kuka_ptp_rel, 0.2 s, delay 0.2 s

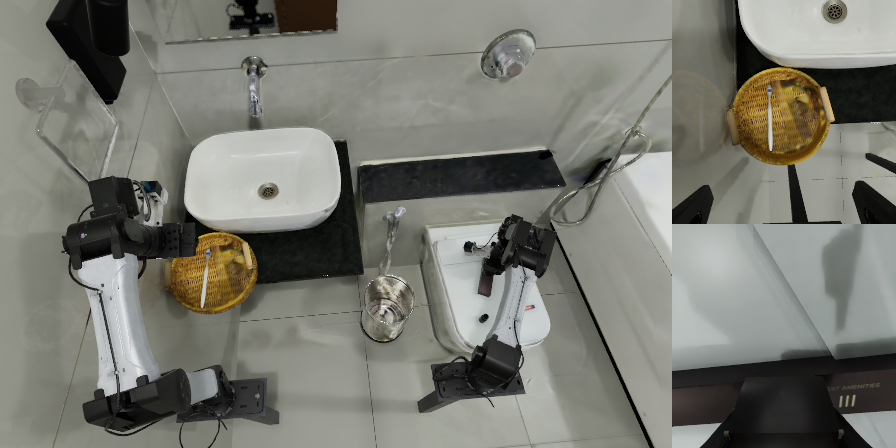R joints -31 176 121 -35 0 -90, 404 -551 -262, -1 0 -100, 86 -51 -1, 52. L joints 13 78 98 -84 6 11, 275 354 311, 45 -1 -89, 0 -100 1, 95. Camera -116 21 986, 52 -2 -86, -7 -100 -2

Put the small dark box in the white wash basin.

R: PTP_REL {A1 0.06, A2 -4.30, A3 -3.61, A4 -0.84, A5 0.08, A6 0.08}
R: GRIP(43.2)
